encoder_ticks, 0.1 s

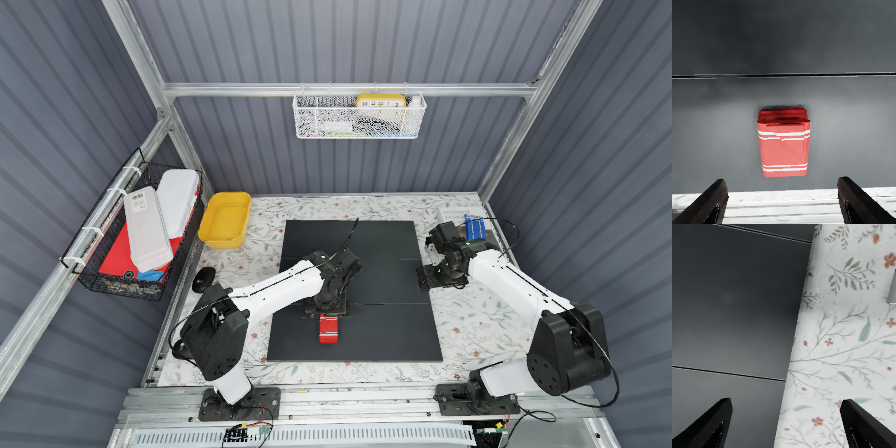R joints 15 84 61 -55 4 6, 287 -237 111, 22 0 -98, 14 -99 4, 77. L joints -48 97 73 -65 -1 -46, 202 82 95, 0 -1 -100, -2 -100 1, 79. Camera -113 67 887, 63 -2 -78, -2 -100 1
2213,3003,2742,1428,2090,2122,77,1505,3150,2873,1305,2033,1527,79

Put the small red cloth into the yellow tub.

2215,2980,2741,1434,2070,2105,78,1502,3167,2877,1306,2033,1514,80
